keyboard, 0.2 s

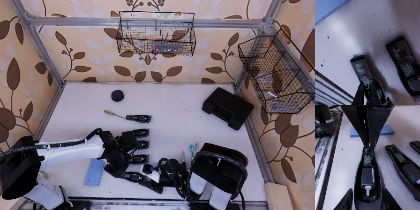R -62 830 272, -89 42 18, 20 0 98, 41. L -153 809 295, 7 100 -4, 53 -1 85, 5. Camera 862, 0 77 64, 100 0 0

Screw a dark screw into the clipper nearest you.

R> x5 L> f4 x5
